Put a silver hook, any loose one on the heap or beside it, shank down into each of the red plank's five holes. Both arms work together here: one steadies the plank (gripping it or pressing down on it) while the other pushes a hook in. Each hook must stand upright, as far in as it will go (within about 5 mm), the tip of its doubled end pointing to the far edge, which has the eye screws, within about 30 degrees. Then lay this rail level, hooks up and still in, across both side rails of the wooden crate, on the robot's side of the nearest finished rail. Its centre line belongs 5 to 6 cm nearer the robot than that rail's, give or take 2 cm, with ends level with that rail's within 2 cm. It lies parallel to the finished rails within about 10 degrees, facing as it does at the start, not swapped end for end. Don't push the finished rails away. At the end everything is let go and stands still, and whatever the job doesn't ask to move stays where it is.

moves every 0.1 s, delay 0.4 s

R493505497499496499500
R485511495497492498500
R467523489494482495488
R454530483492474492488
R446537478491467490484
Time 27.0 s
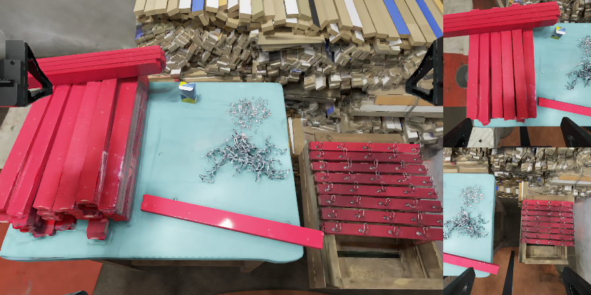C561 R568562308500587550600500502095 L432563308500588548600500500095

R445540477491465489490
R445544478491464489485
R445546479491464489490
R445548481491465489485
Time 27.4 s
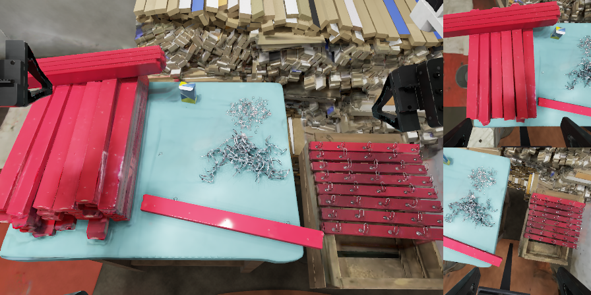C561 R553572304492592539596497526079 L432563308500588548600500500095

R444550482491465489490
R443554483490465489493
R443555482490464490500
R445554483491465491500
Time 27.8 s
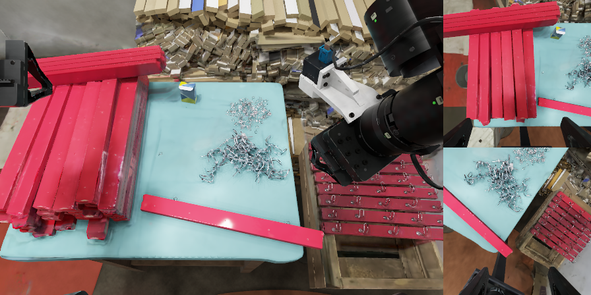C561 R533587295489597524577493563061 L432563308500588548600500500095

R447554483491466492500
R458549487493473494500
R469544489494479495500
R485537494497488497500
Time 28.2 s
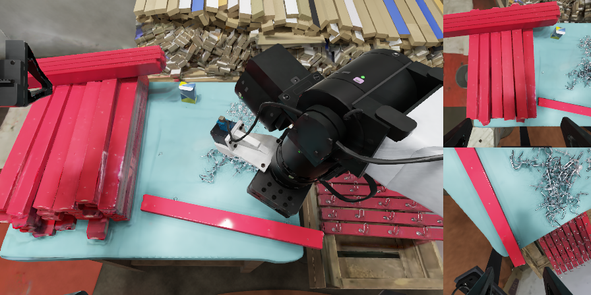C561 R514606288494600507546496589054 L432563308500588548600500500095

R494534496498493499500
R500529496499496499500
R500524497499497499500
R499515497
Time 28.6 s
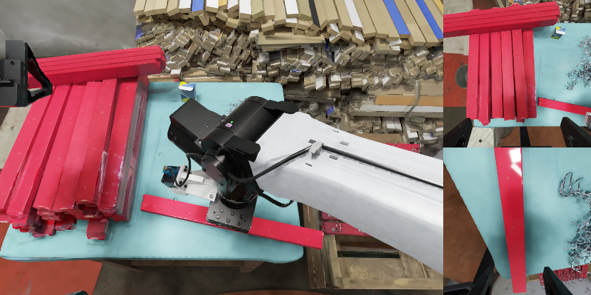C561 R502621286499600501524499597054 L432563308500588548600500500095

R500509497
R502505495498498499500
R503505494497498498500
R505505493497498497500
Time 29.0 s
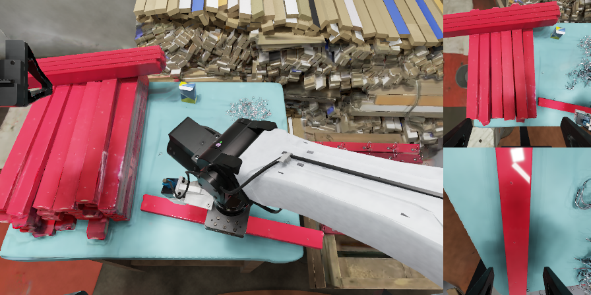C561 R501628286499600501523499597054 L432563308500588548600500500095

R505504492497498497500
R505504492497498497500
R504503493497498498500
R503502495498499498500
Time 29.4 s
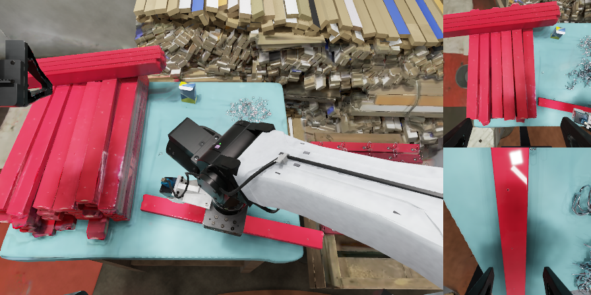C561 R501628287498600502522498597054 L432563308500588548600500500095

R502501497
R501500498
hold
hold
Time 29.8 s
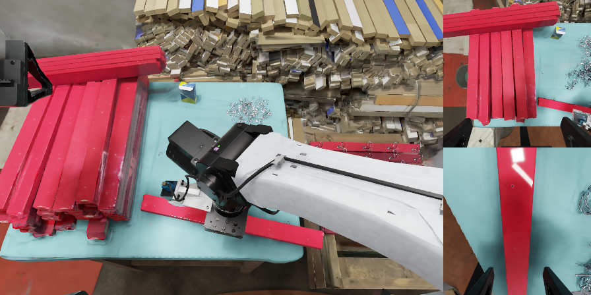C561 R502629285500600501521499598054 L432563308500588548600500500095

hold
hold
R499503500 L507504498498499495495
R499507501 L515508496495498490495
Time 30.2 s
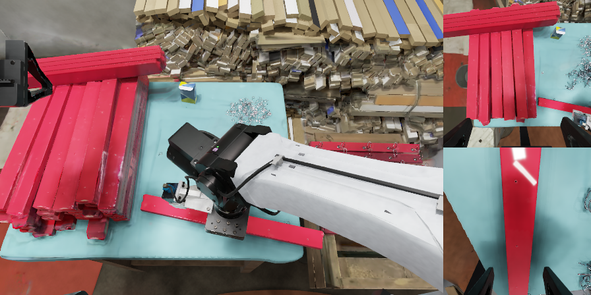C561 R502629285501600500520500598054 L432563308500588548600500500095

R499516501 L533519492489496478476
R498523503 L549528487484494467478
R496524504 L563536483479493457467
R494521506502500503500 L570536481477491452478
R493514507503500504500 L573532481477490450483
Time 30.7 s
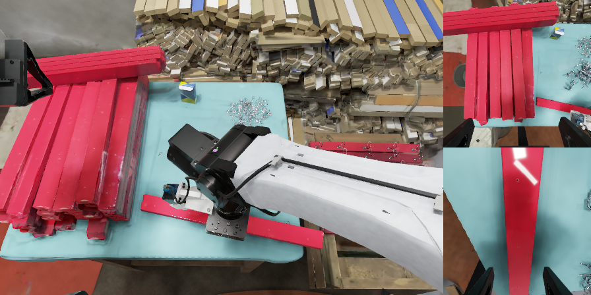C561 R502631284502600499520501598054 L434564308504589546600494502081

R493509507503500504500 L574527482478489450494
R494504507502500503460 L563515487483490456500
R495502506502500502460 L553506491488491462500
R497501505501501502464 L535495498494493474500
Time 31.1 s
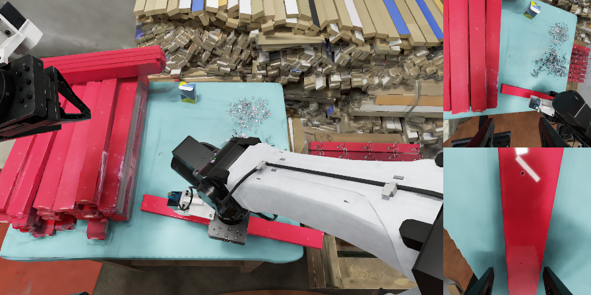C561 R503638284503600498520502598054 L452579303538589527589457515046

R497501505501501502466 L523491499497496482500
R497501505501501502466 L514488501499498489500
R497501504501500502466 L509490498499499492500
R497501503 L507493496499500495500
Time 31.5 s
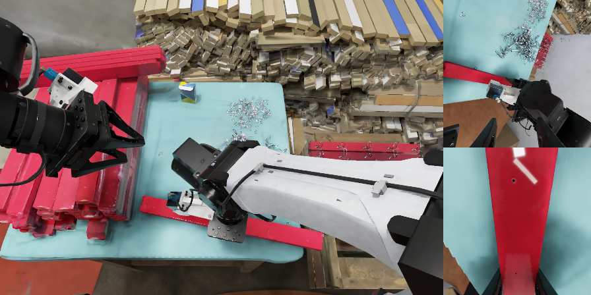C561 R502639284501600499520501598035 L468587298565574518567433532043

R497501502 L506494495499500495500
R497500502 L506495495499500496500
R497499501 L505496495499501497500
R498498497501497501490 L503497496
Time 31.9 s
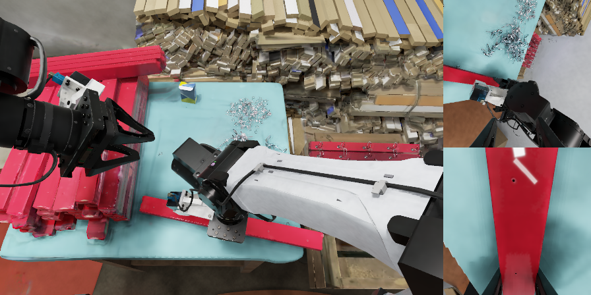C561 R502639284501600499520501598035 L470585300568570520562429533043

R498498493501495501490 L501499497
R499498489501493501490 L501500498
R500498484501491501490
R501498482500491501490
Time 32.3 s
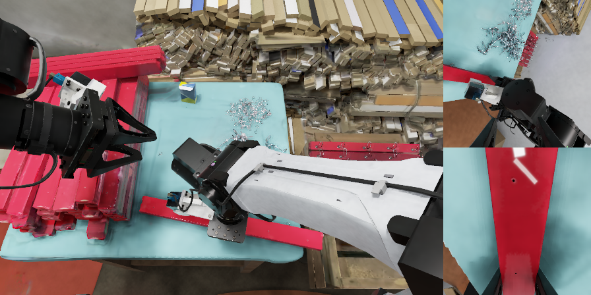C561 R502639284501600499520501598035 L471584299571568520560427533043

R502497483499493500490
R503496481499493500490
R504495478498493500490
R505495476498491500490
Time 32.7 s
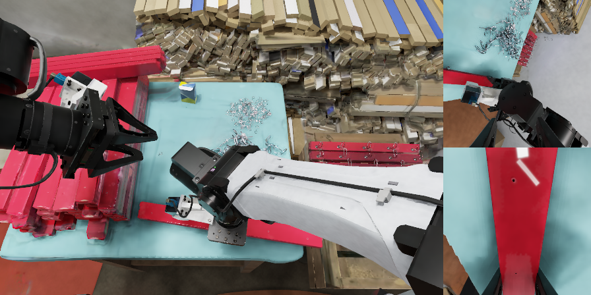C561 R502639282501600501513499599035 L471584299571567520560427533043

R505495476498491500490
R505496481498494500490
R505497485499496499490
R505499490
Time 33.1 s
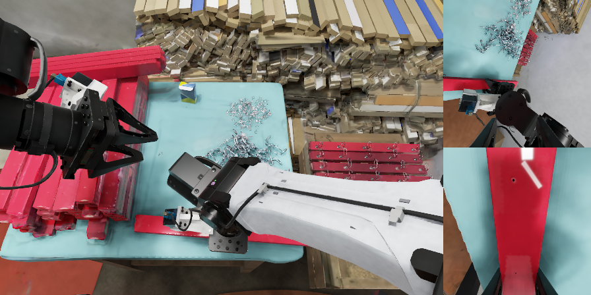C561 R501639279500600501505499600035 L471584299571567520560427533043

R505500491
R505501492
R506501491
R507501491
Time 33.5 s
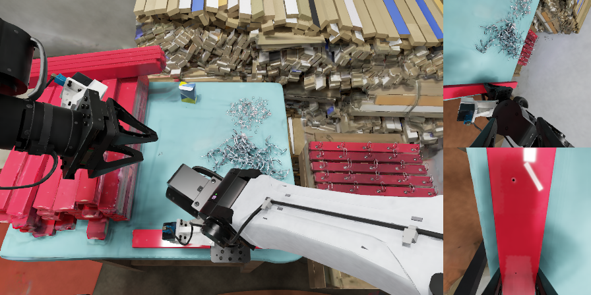C561 R502639276499600501500499600035 L471584299571567520560427533043

R507501491
R507494491498499499520
R507488491498499498520
R506474497500498499519
R505460505503496499500
R502453527510490500483
R502454546516484500483
R506466563521479497473
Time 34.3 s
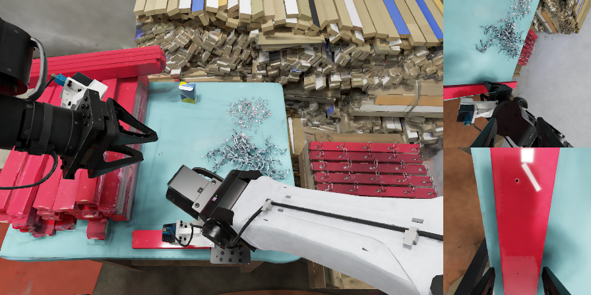C561 R502639275500600500499500600053 L471584299571567520560427533043

R509474574525475496482
R505484575526473496490
R501492575526473497500
R498500559521479497500
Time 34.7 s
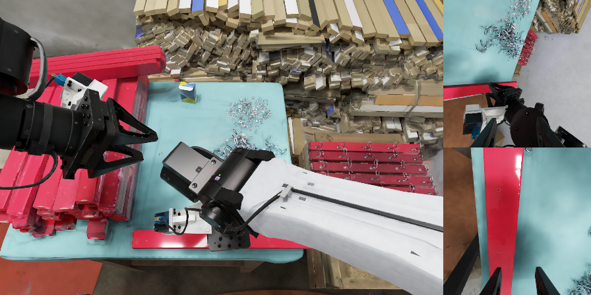C561 R500628286495599510488490599029 L471584299571567520560427533043

R496504546517484498500
R497503528512490498500
R499503515508494498500
R503500508505498498500
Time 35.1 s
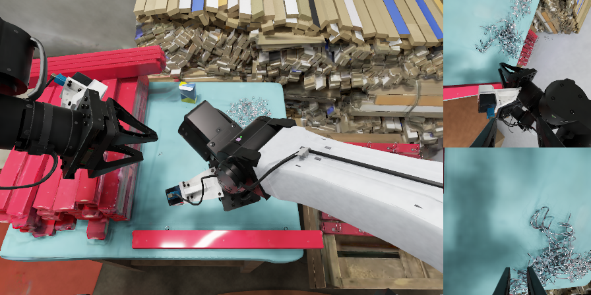C561 R501628306492595529466470589020 L471584299571568520560427533043

R505498505503500498500
R506498503502501498500
R507499502502502497500
R507499502501502497500
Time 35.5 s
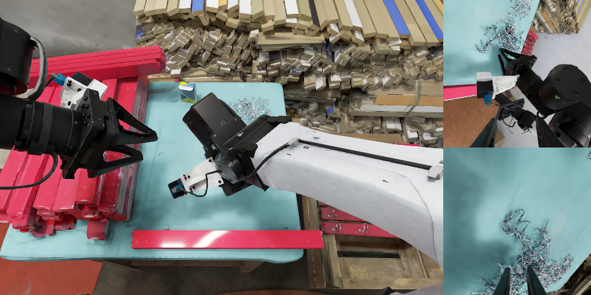C561 R499629312488593536457463582020 L471584299571568520560427533043

R508499501501502497500
R507499500501502498500
R506499500
R504499499
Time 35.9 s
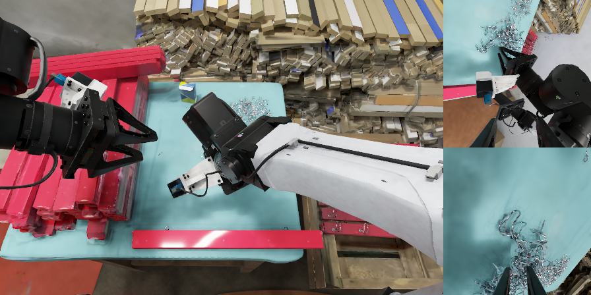C561 R498629313487592537457461581020 L471584299571568520560427533043

R502497500
R501497499
R500497499
R500497500
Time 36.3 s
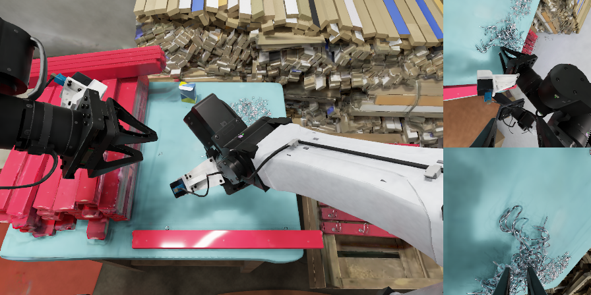C561 R500630313490592538457462582020 L471584299571568520560427533043

R499497500
R499497500
R499497500
R499497500
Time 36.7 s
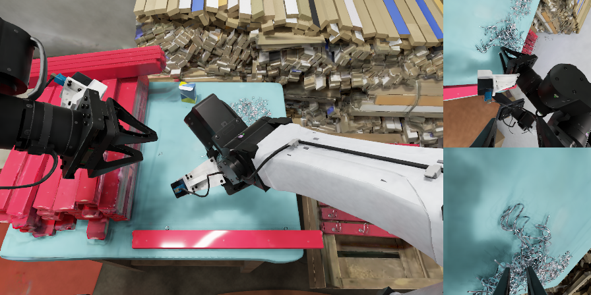C561 R500630313490592537457462582020 L471584299571568520560427533043

hold
hold
hold
hold
R500502501
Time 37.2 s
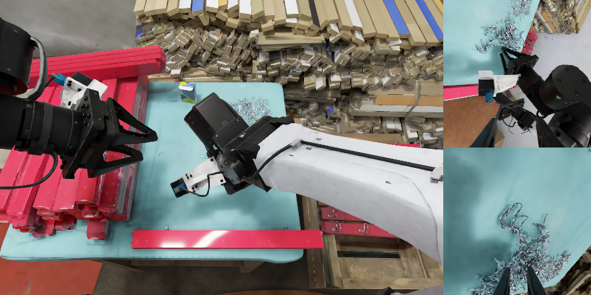C561 R500629313490592538457461582020 L471584299571568520560427533043

R500503502499501499500
R501505504500501498500
R501508507500502498500
R500511509500502497500
R500514511500502497500
R498515512
R496513514
R495510514
R494510513
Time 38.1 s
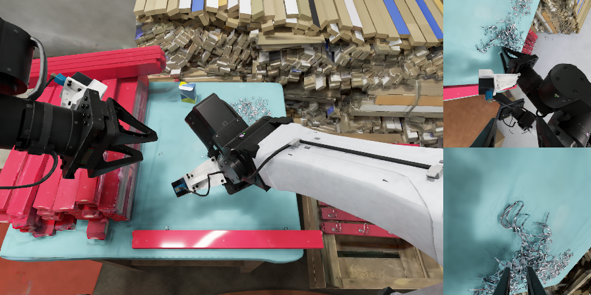C561 R501631313493593537457464583020 L471584299571568520560427533043

R495508511
R495506510
R496505509
R497505508
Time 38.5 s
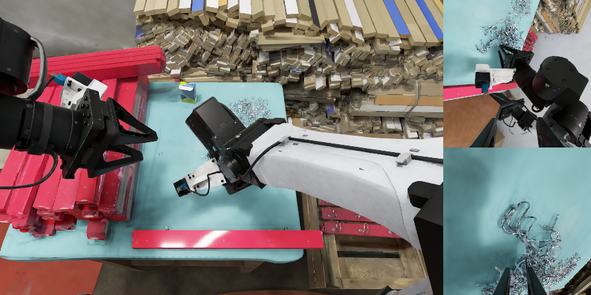C561 R501634315494593537458464583020 L471584299571568520560427533043

R497505507
R497505507
R497503506
R497500506
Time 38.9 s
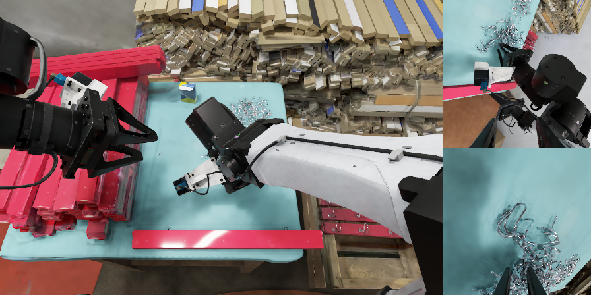C561 R501634315493592538459463583020 L471584299571568520560427533043

R497498504
R498498502
hold
hold
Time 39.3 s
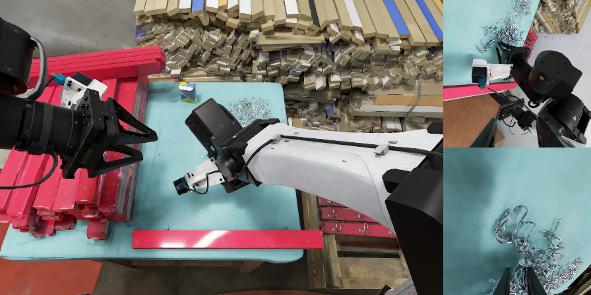C561 R501636317494592538459463583020 L471584299571568520560427533043

hold
R500501499500500500480
R501501499500500500480
R501501499500500500494
hold
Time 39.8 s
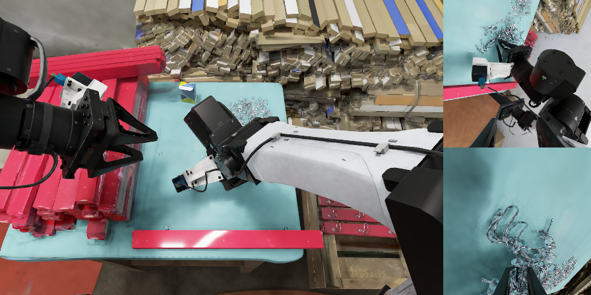C561 R500635317493592539458462583020 L471584299571568520560427533043

hold
hold
hold
hold
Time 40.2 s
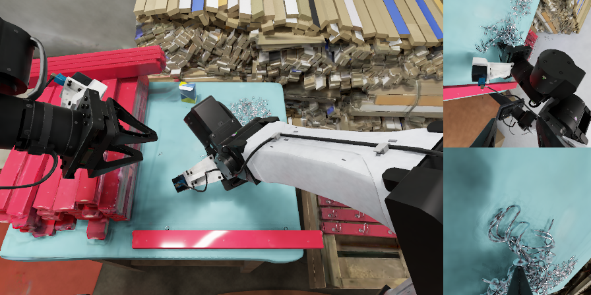C561 R500635317493592539458462583001 L471584299571568520560427533043

R501501498
R501501498
R501499498
R501496498
R501492498
R501488498
R501485499
R500482500
R499482501
R497482502
R497483503
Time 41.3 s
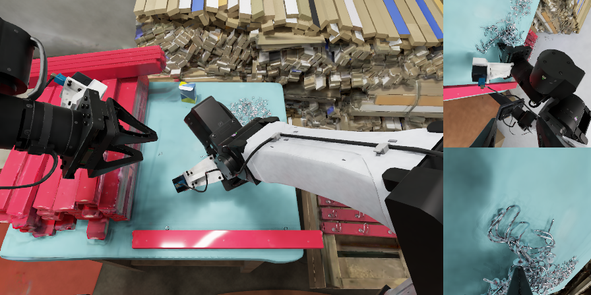C561 R501636317494592538458463583001 L471584299571568520560427533043

R497483504
R496484504
R496484504
R496486504
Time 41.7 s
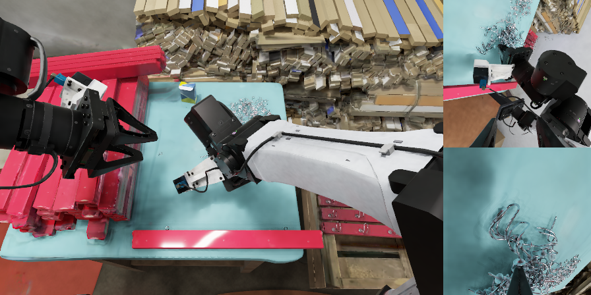C561 R501635316495593537458465583001 L471584299571568520560427533043

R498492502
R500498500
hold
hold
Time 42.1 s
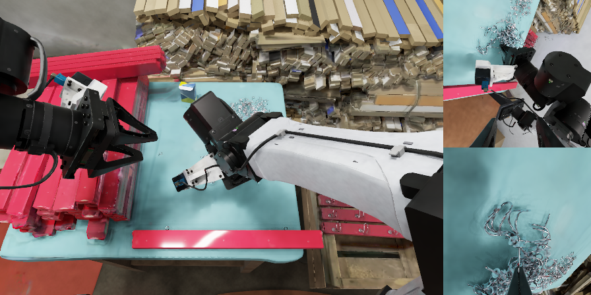C561 R500631317493592539458462583000 L471584299571568520560427533043

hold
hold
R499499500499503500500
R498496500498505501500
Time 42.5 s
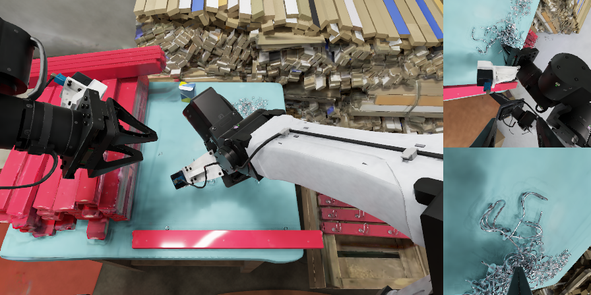C561 R500631317493592539458462583000 L471584299571568520560427533043

R493495501495517505500
R489497501492529508500
R483505500486545512500
R480516495480556515500
R479522491476564517500
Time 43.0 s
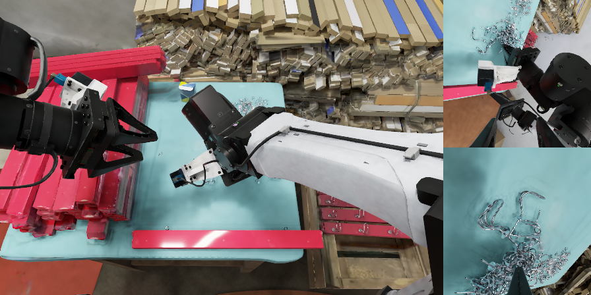C561 R500628318494592539463462585000 L471584299571568520560427533043

R479522487475568518500
R479521486476566517500
R480522486477563517500
R485527486481548512500
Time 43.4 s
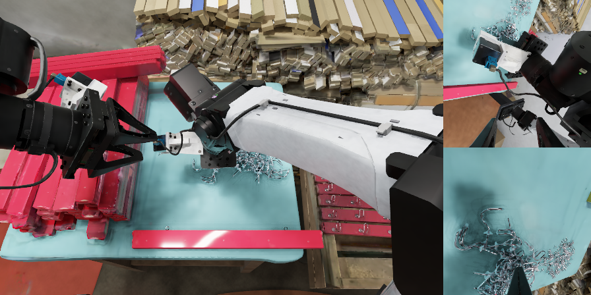C561 R493626322496595531510470595000 L471584299571568520560427533043

R489530487484536509500
R494530490489522505500
R496528494493513503500
R497526496495507501500
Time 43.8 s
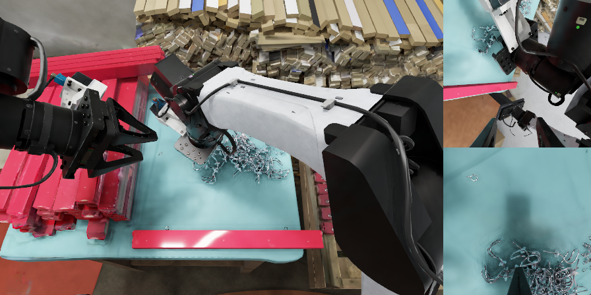C561 R487630321492598517566492575000 L471584299571568520560427533043

R499527496496504500500
R501527494495503499500
R502524494496502499500
R501521493496501499500
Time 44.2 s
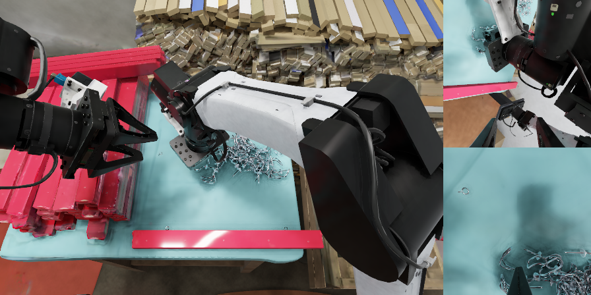C561 R485633320490599513577500563000 L471584299571568520560427533043

R500520491496501499500
R498519490496501499500
R496519489496501499500
R492518490496501499500
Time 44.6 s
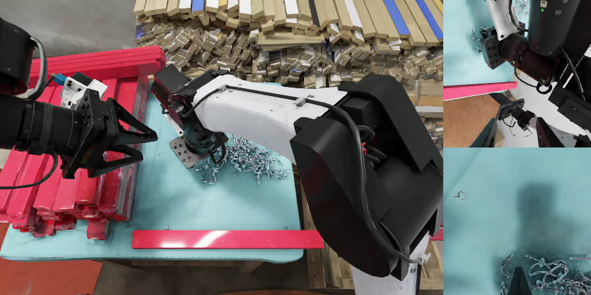C561 R485636320490599513578500562000 L471584299571568520560427533043

R489518491496500498500
R487518494496500498500
R485515498497501499500
R485513499497501499500
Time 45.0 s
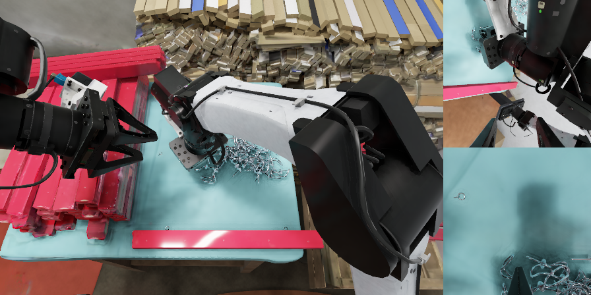C561 R484636320489599513579501562000 L471584299571568520560427533043

R486512499497501499500
R487514498496501498500
R488515497496501498500
R492515495496501498500
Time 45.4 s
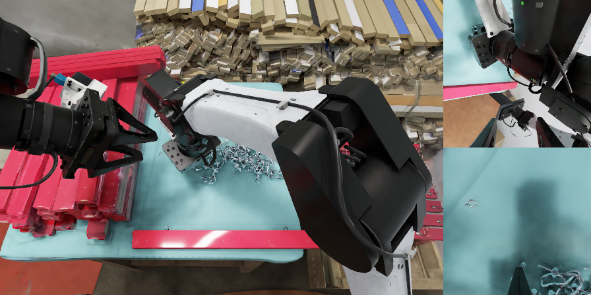C561 R479637320489599512579501562000 L471584299571568520560427533043

R496514494496501498500
R500511494496500498500
R502510495496500498500
R503504495497500498500
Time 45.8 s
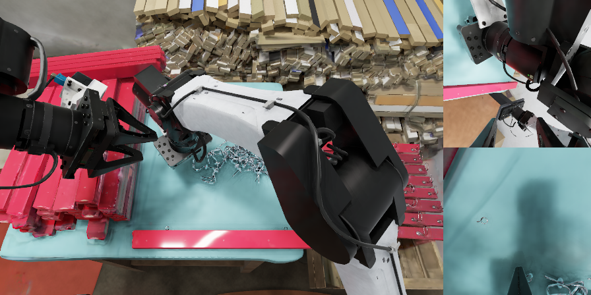C561 R475637322488599513579501562000 L471584299571568520560427533043

R505499495497499498500
R507493493498494499514
R509488491499488500509
R513487487501479501517
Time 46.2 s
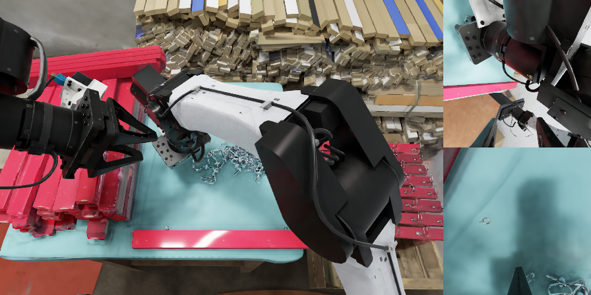C561 R476637321489599511579501561000 L471584299571568520560427533043

R517490483502473501509
R516496485501474501506
R511500490502478502500
R504502496501485502500
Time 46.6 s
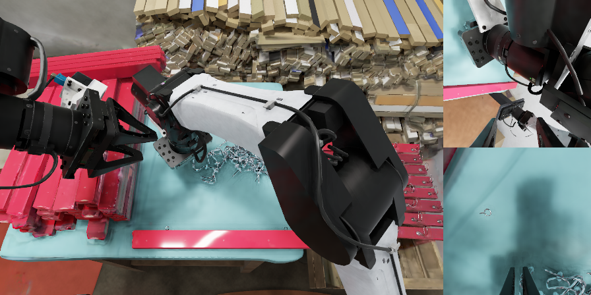C561 R478634319490599510573501568013 L471584299571568520560427533043

R501502497500491502500
R499501500500495502500
R499501499500497502500
hold
